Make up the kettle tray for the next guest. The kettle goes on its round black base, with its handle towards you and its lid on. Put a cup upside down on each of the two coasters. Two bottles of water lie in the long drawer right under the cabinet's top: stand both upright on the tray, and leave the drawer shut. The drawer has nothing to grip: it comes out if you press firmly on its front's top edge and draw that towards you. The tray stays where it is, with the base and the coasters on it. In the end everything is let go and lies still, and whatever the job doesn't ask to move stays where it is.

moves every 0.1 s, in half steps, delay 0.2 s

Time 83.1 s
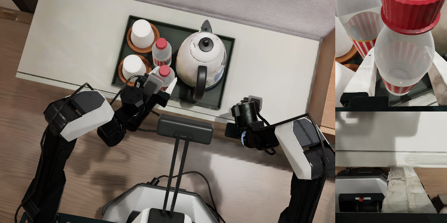C581 R563835284506598521598499478000 L503799323551539577583501445057

R500446459514500499539 L502510500
R502440449512496498539 L502512498
R503452453506496499529 L502510498
R504448458508496498540 L501508496498502500521
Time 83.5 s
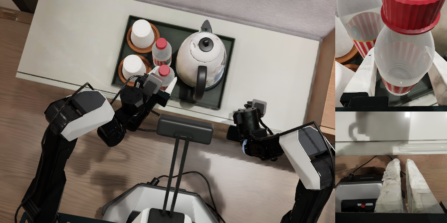C581 R565825281509594533597499475029 L503800323551538577584501445057

R508440462511498496540 L501506494496502501521
R508438462512496498533 L498508492496500503517
R507446466510496500532 L485518468489502508500
R507454466508496498522 L473518448484502511500
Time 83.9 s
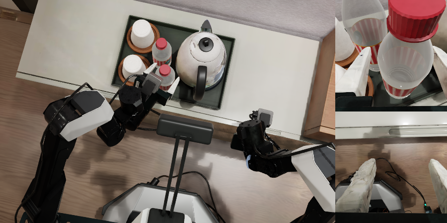C581 R566815277511591541597500474073 L503797324551535578584499445076

R503474473502496498511 L462510434482504514500
R498492480 L455506432482504514500
R499502484 L454506434480504514500
R499506484 L451504441482504514514
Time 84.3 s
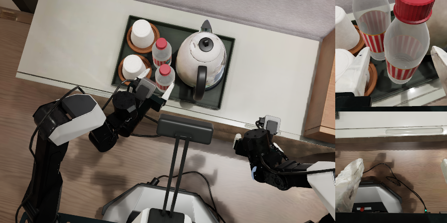C581 R568806274512587547597501474100 L496794316549542577584499446077

R497506486 L448500447484504513514
R497506486 L452502453486504513508
R497506486 L461506461488504511500
R498504490 L469512468488504511510
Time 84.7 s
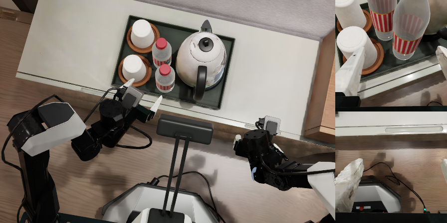C581 R568806274512588547597500475100 L487791309548548573584499446090

R499504494 L472514471490504510509
R501502496 L474514475490502510505
L479516478490502510500
L483518479492504510500
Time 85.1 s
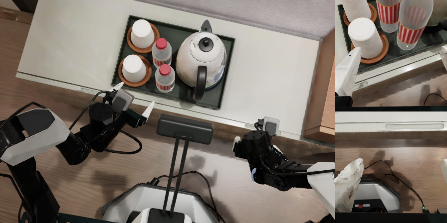C581 R567806273512588546597500476100 L481788305547552572584499446099

L485518478492504510500
L488520480492504510500
L488518482491502508500
L486520480491502508500
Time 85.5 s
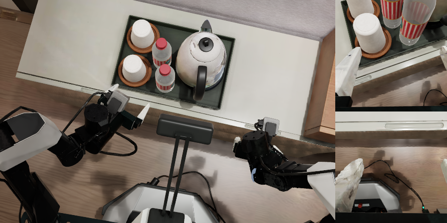C581 R568806272512588546597500476100 L478787304546553571584499446100

L490522482492504510500
L494524483494504509500
L497524486493504507500
L497524486493502507500
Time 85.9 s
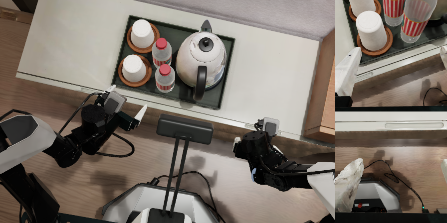C581 R568806272512588546597500476100 L477786303546554570584499446100

L497524486493502507500
L499524486493504507500
L500518490495504507500
L499512494
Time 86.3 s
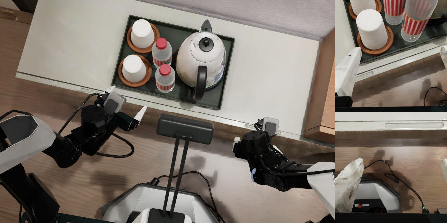C581 R568806272512588546597500476100 L476787303545555570584499446100

L501506496
L500504498
hold
hold
